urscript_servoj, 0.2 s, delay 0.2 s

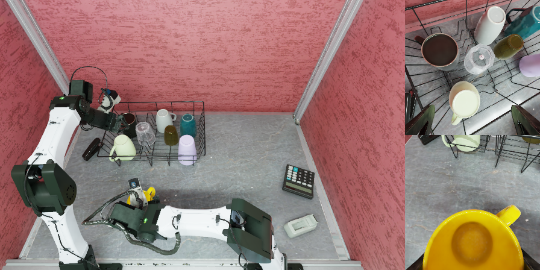R joints 78 113 88 -32 35 48, 194 150 124, 64 31 -70, 37 -93 -7, 81. L joints 3 114 116 -64 22 19, 483 271 218, 45 -33 -83, -40 -90 15, 90. Camera -107 -58 879, 63 -1 -78, 0 -100 1
servoj([1.3667, 1.9722, 1.5339, -0.5631, 0.6123, 0.8352]) # right
rq_move(47) # right
servoj([0.0563, 1.9881, 2.0284, -1.1217, 0.3811, 0.3347]) # left
rq_move(24) # left

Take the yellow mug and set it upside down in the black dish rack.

servoj([1.2585, 1.6909, 1.3052, -0.2908, 0.5236, 0.9106]) # right
rq_move(151) # right
servoj([0.0949, 2.0075, 1.9329, -1.0515, 0.6418, 0.1748]) # left
rq_move(12) # left
